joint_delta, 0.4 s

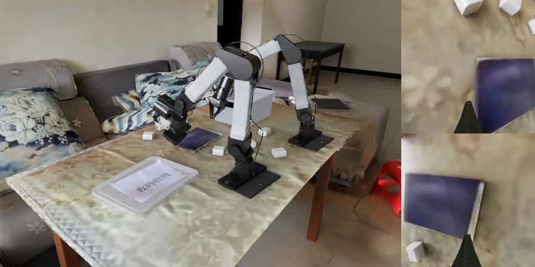R joints 30 107 79 -42 -11 19, 347 11 82, 19 32 -93, 27 -93 -27, 0. L joints 18 88 41 -17 28 2, 326 256 44, 51 -32 -80, 6 -91 41, 0. Camera -533 988 553, 64 -66 -39, -71 -70 0

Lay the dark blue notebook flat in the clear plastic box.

R494517450560503500500 L495518489522507506500
